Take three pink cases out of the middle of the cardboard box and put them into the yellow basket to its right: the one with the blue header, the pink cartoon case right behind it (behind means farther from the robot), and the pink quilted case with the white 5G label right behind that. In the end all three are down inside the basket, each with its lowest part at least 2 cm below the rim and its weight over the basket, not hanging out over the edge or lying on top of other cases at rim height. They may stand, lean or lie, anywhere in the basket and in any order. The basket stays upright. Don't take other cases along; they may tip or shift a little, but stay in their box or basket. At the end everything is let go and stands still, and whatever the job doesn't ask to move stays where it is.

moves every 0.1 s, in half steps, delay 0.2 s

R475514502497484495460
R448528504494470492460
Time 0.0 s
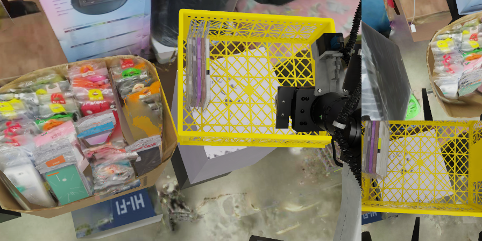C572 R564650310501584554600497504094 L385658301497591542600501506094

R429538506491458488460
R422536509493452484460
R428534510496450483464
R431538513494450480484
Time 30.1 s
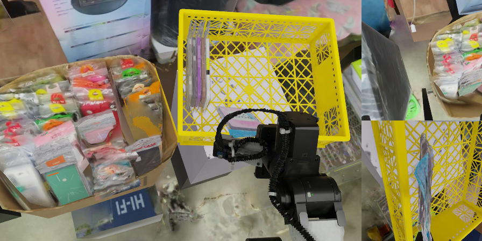C572 R552686300498580560501440580001 L385658301497591542600501506094

R501488506513500499499
R501492504511500498499
R501498502511500498499
R502502500509500498499
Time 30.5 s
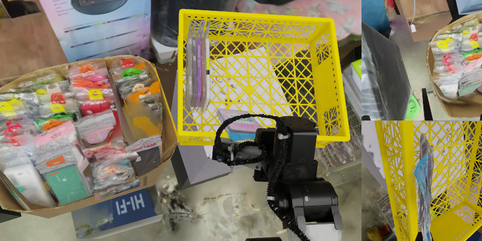C572 R552687300498579561501439579001 L385658301497591542600501506094

R502502499506500499499
R502500500504500499517
R502500500504500499517
R502498500504500499513
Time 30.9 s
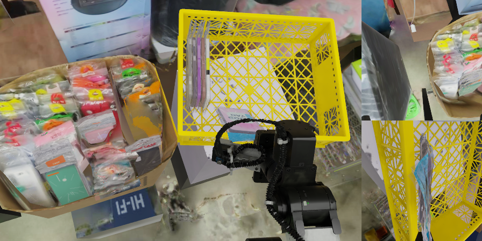C572 R552688300498578563501437578004 L385658301497591542600501506094

R501490502506500499500
R501486504506500499500
R501486504508500500500
R501484504508500500500
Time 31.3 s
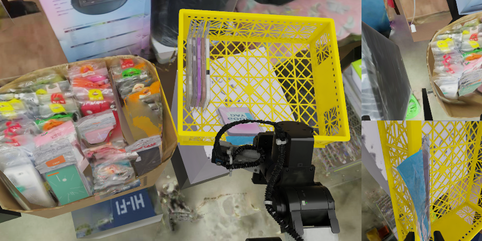C572 R552690299498579561501439579017 L385658301497591542600501506094

R501484504508500500500
R501484504508500500500
R501484504508500500500
R501484504508500500500
R501486504506500499500
R501488504
R501492504
R501492504
R501492504
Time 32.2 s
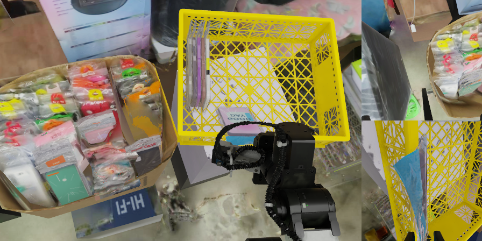C572 R552689300498578563501437578017 L385658301497591542600501506094

R501492504
R501492504
R501492504
R501492504
R501494502
R501494502
R501494502
R501494502
R500494502
R500494502
R500494502
R500494502
R500494502
R500494502
R500494502
R494470482
R488448464499498498500
R461450464490496498500
R437472469479494495500
R450506476472500496500
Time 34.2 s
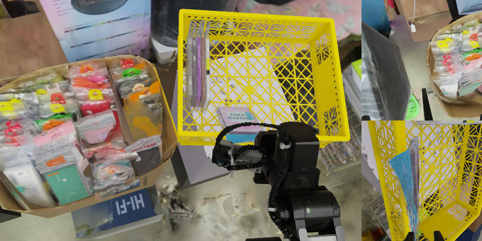C572 R550681299496575566499434575017 L385658301497591542600501506094

R458526488467506492500
R458532496467508490500
R440522502470502489500
R461516499478506491500
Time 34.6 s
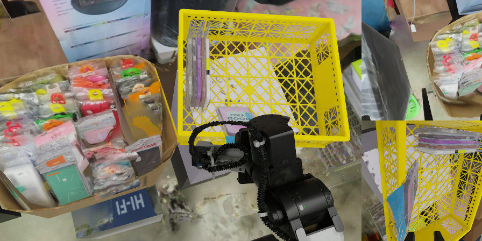C572 R537677298491581558492441580017 L385658301497591542600501506094

R463516500478506491500
R459514499478504489500
R437514506474500488500
R459520499476502488500
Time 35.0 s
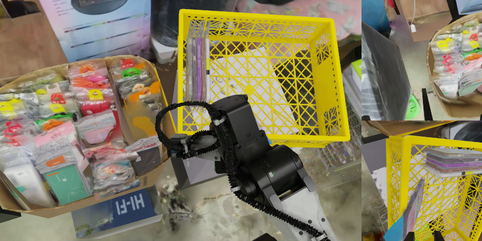C572 R526678302490586550488449585017 L385658301497591542600501506094

R464528498476502488500
R460530495476502488500
R438534500474496488500
R432546501472496487500
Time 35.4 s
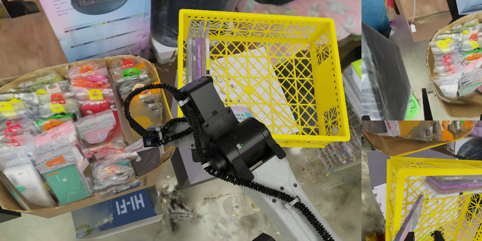C572 R516679305490590542484456589017 L385658301497591542600501506094

R434554499474496490500
R437556498474496490500
R460544489477498493500
R455544490477498493500
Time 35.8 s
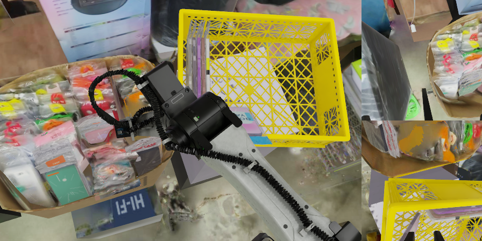C572 R505683309491593536479463591017 L385658301497591542600501506094

R451548489477498493500
R433558495475494492500
R456556486478496491500
R456556486476496490500
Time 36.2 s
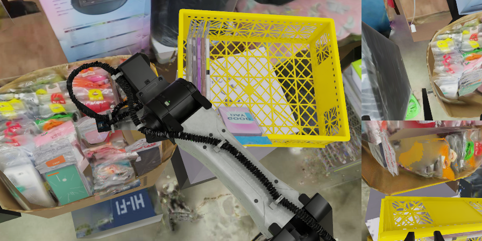C572 R493688312490595530476469592017 L385658301497591542600501506094

R451552489477496493500
R433556495475494492500
R457554484476496490500
R459558482474496488500
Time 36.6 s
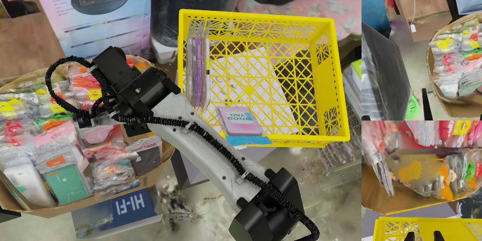C572 R483693316489596525472473592017 L385658301497591542600501506094

R457558480472496487500
R442562486472494487500
R463560475472496487500
R470568470471494485500
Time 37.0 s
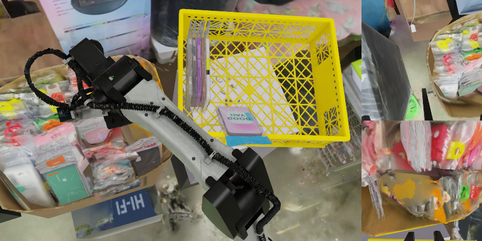C572 R472698320487597520469476592017 L385658301497591542600501506094

R468568472469494483500
R460568478471494483500
R472584469468494478500
R496592456464496471500
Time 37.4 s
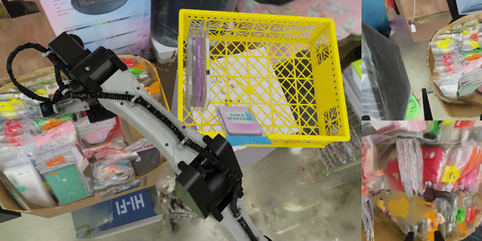C572 R462703323486598516467480592017 L385658301497591542600501506094

R511578453466496471500
R523574454471498475500
R533568448474498478500
R530560450478498480500
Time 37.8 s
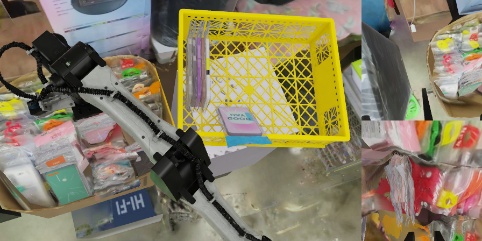C572 R457711324489599510465487593017 L385658301497591542600501506094

R522548460483498486500
R509524471491500494500
R506520473491498496500
R509516471491498494500
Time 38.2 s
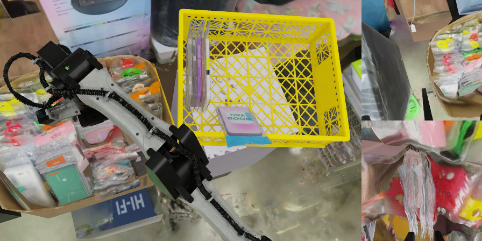C572 R460720321496600503464496593017 L385658301497591542600501506094

R509508471493498496500
R511512472491498494500
R513512470491498494500
R509506471493500494500
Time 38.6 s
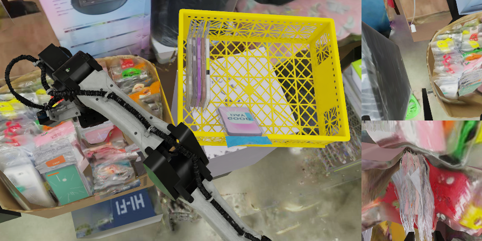C572 R460723321496600503464496593017 L385658301497591542600501506094

R511506470491498494500
R511500470491498494500
R511496470491498494500
R514496468491500494500
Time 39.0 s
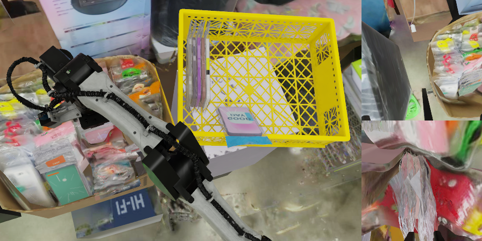C572 R460725321496600503464496593017 L385658301497591542600501506094

R514496468491498494500
R514498468491498494500
R514494468491498494500
R514492468491498494500
R514492468491500494500
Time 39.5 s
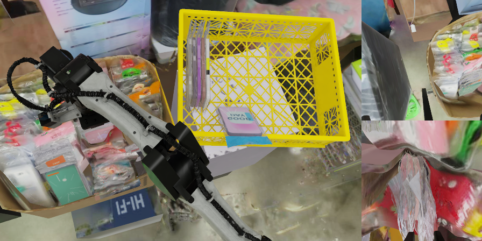C572 R460725321496600503464496593017 L385658301497591542600501506094

R514492468491498494500
R514492468491498494500
R514492468491498494500
R514492468491498494500
R514492468491500494500
R511492472491500494500
R509494478493500494500
R513498480493500494500
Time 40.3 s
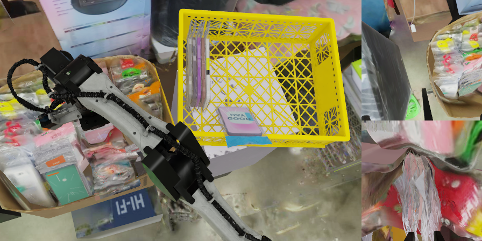C572 R460725320496600502464496593017 L385658301497591542600501506094

R512498482493500494500
R512498482493500494500
R512498482493500494500
R512498482493500494500
R512498482493500494500
R512498484495500495500
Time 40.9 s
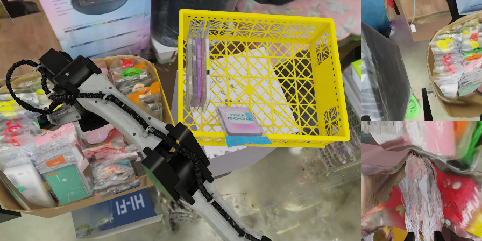C572 R460725320496600502463497593017 L385658301497591542600501506094

R509498488
R506498491
R503498495
R505500497
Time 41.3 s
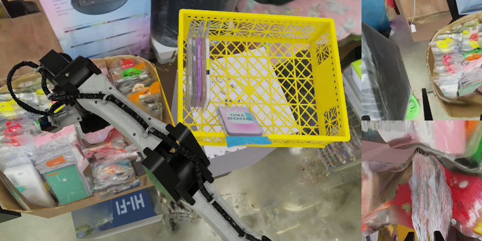C572 R461724318497600500463499593017 L385658301497591542600501506094

R505500497
R503500497
hold
R503506497
R503512497
R502518499
R498516501
R495516505
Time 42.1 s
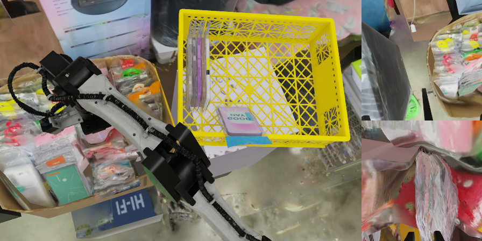C572 R462725317499600499463501593017 L385658301497591542600501506094

R492518506
R492520506
R489518510
R488518509505502505500
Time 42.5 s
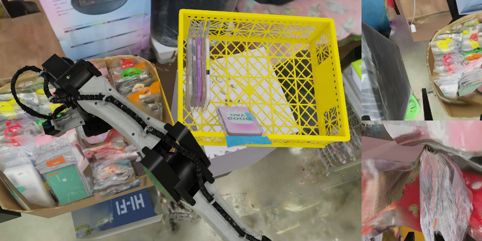C572 R463728316500600497463503593017 L385658301497591542600501506094

R487520511505502505500
R487520511505502505500
R489520512505502505500
R489524512505502505500
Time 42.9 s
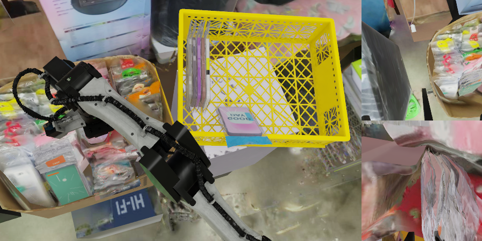C572 R463729316500600497463503593017 L385658301497591542600501506094

R489528514505502505500
R489522514505502505500
R486516515505502505500
R488514516505502503500
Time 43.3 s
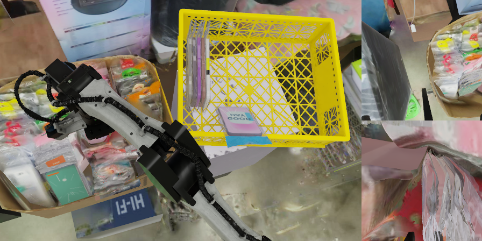C572 R463732316500600496463503593017 L385658301497591542600501506094

R488514516505502503500
R489514514505502503500
R488514516505502503500
R488514516505502503500
R489514514505502503500
R488514516505502503500
R488514516505502503500
R488514516505502503500
R488514516505502503500
R488514516505502503500
R489514514505502503500
R489514514505500503500
R491512512
R491514510
R493512511
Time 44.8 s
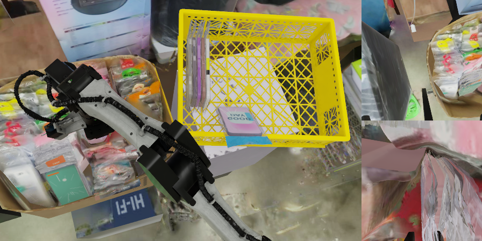C572 R463732316500600497463503593017 L385658301497591542600501506094

R493514511
R493514511
R493514511
R493512511
R493512511
R494514509
R493514511
R494512509
R494512509503500503482
R494512509503500503482
R499514506502500500495
R501514502
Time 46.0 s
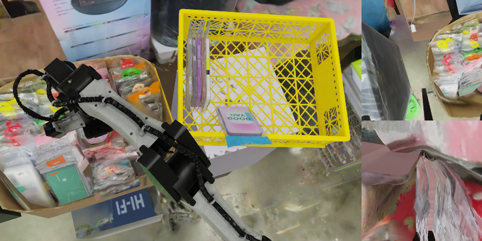C572 R462732317498600499463501593002 L385658301497591542600501506094

R503514503
R501512502
R506478493
R510442484502498499499
R514408476
R518376467506498501499
R526352459510498502499
R531348454514500501499
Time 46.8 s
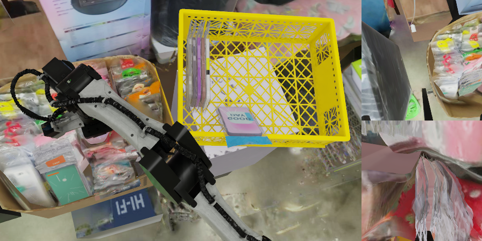C572 R461725316496600500462498593001 L385658301497591542600501506094

R541356446517500498499
R546368443519502496499
R549374441523502499499
R549374441527504500499
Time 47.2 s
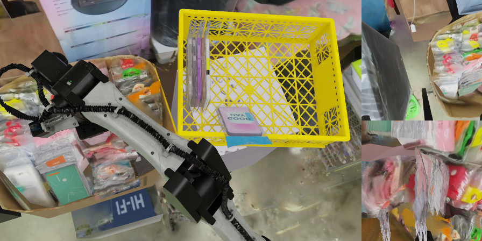C572 R461703311489599509462487591001 L385658301497591542600501506094

R555374449530508503499
R564378455534510504499
R587390471535516500499
R606400486535522498499
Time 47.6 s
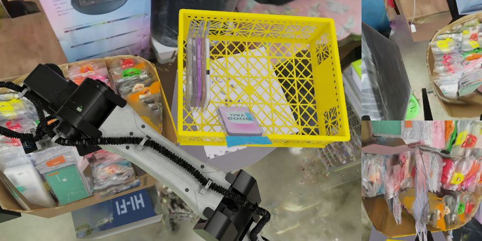C572 R465679300481595524463470588001 L385658301497591542600501506094

R621410501536526496499
R632418508534526494499
R626432513530524493499
R618446515525524491499
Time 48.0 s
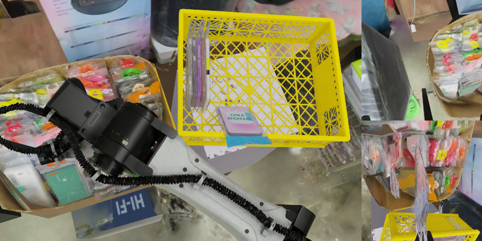C572 R479662296480589540470455584001 L385658301497591542600501506094

R612458520523524489499
R582478519515518489499
R582480517515516489499
R591478517515516489499
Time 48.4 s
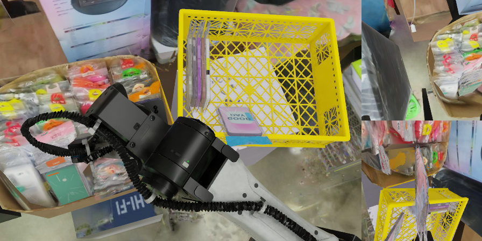C572 R493653297483584551478447582001 L385658301497591542600501506094

R605472518519518488499
R585474514517514490499
R585478514517512490499
R591484515515514487499
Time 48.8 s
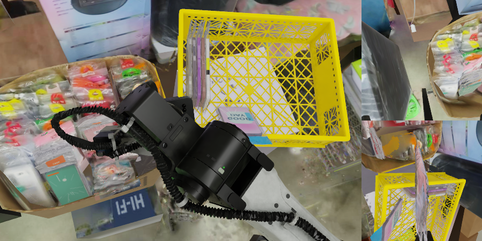C572 R504649298486581556484442580001 L385658301497591542600501506094

R604486520515516487499
R578484518515512489499
R578488516514510491499
R582496519514510491499
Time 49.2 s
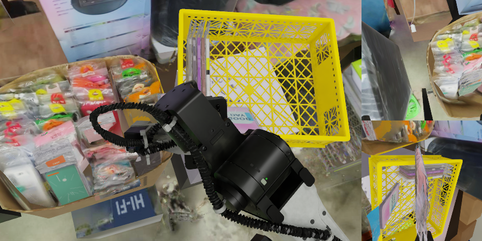C572 R516647299491579561489439578001 L385658301497591542600501506094

R597500525514514491499
R593506524515512495499
R582514525515506497499
R572524525513504499499
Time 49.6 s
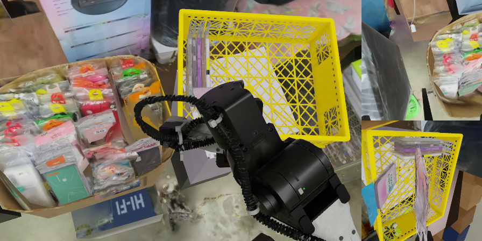C572 R531648301500577564493436576001 L385658301497591542600501506094

R557538530510500500499
R544550531510498502499
R536556531507496504499
R523560532507496506499
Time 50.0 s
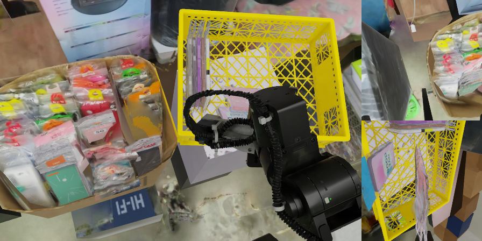C572 R544656302504576564498436577001 L385658301497591542600501506094

R515560532507494506499
R505548530509494504499
R500542527509494504499
R496532526509496504499
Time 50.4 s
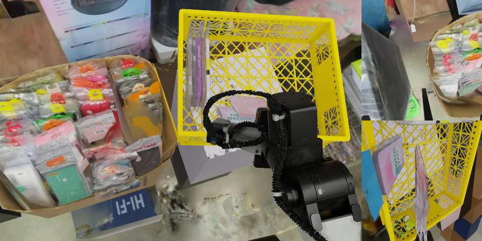C572 R548668303503579561500439579001 L385658301497591542600501506094

R499532522509496504499
R501520521509498504499
R502516519508498502499
R502512517508498502499
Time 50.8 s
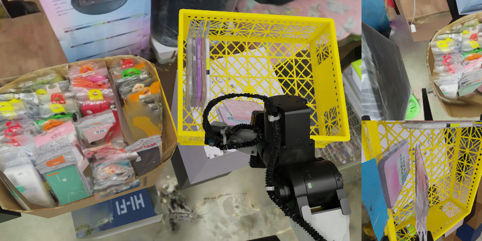C572 R548675304501580561500439580001 L385658301497591542600501506094

R503514515508500502499
R503518513506500501499
R503514513506500501499
R503514513506500501499
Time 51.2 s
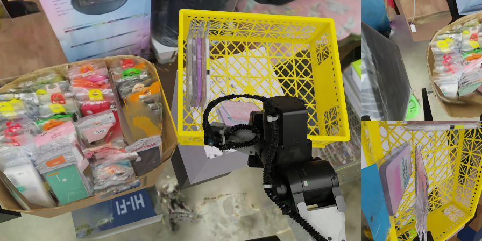C572 R547677305500580561500439580001 L385658301497591542600501506094

R503514513506500501499
R504512511506500501499
R504506511508500502499
R506500512508500502499
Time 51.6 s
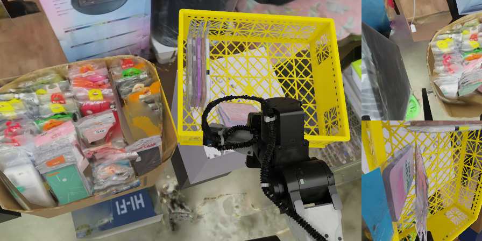C572 R547680305499580560500440580001 L385658301497591542600501506094

R506498512508500500499
R506498512506500499499
R504498509506500499499
R504498509506500499499
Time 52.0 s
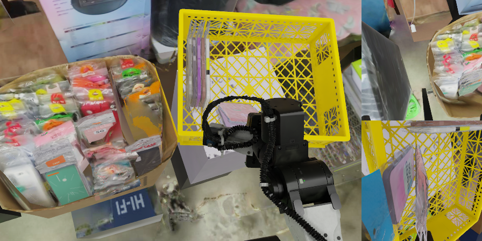C572 R547681305498580560501440580001 L385658301497591542600501506094

R504498509506500499499
R504498509506500499499
R504498509506500499499
R504498509506500499499
R504498507
R505500505
R503500503
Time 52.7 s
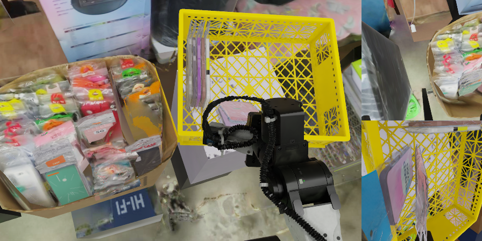C572 R547681306499579562501438579001 L385658301497591542600501506094

hold
hold
hold
hold
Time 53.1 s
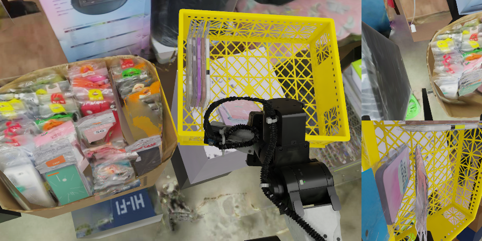C572 R548680307499578563501437578001 L385658301497591542600501506094

hold
R499510496
R499518494
R499522494
R499514496
R498510500
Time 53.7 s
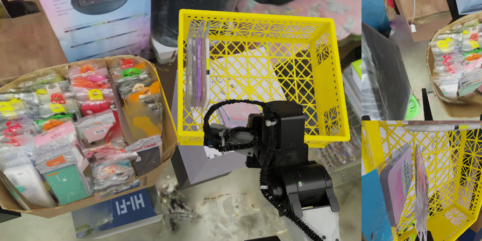C572 R548683305499578562501438578001 L385658301497591542600501506094

R498510500
R499512498
R499516496
R499514496
